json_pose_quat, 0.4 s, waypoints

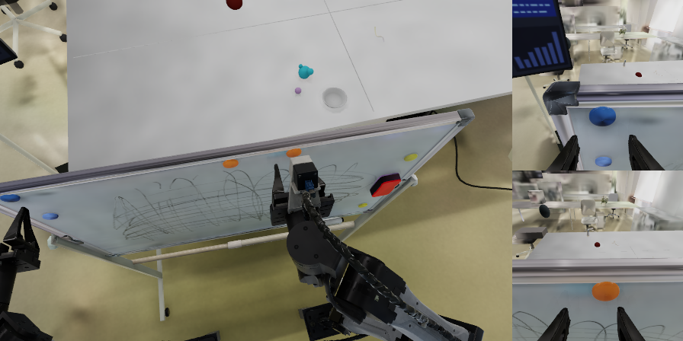R 283 -109 607, 98 -7 -16, -7 -100 1, 45. L 310 374 604, 98 -7 -17, -7 -100 1, 46. Camera 74 5 1142, 38 -9 -92, -23 -97 0
{"right": {"position": [0.283, -0.109, 0.607], "rotation": [0.026, 0.762, -0.022, 0.647], "gripper": 0.045}, "left": {"position": [0.310, 0.374, 0.604], "rotation": [0.025, 0.764, -0.024, 0.645], "gripper": 0.046}}

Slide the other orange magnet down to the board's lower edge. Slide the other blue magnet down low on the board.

{"right": {"position": [0.292, -0.123, 0.608], "rotation": [0.030, 0.761, -0.021, 0.648], "gripper": 0.047}, "left": {"position": [0.325, 0.373, 0.604], "rotation": [0.031, 0.763, -0.024, 0.645], "gripper": 0.047}}
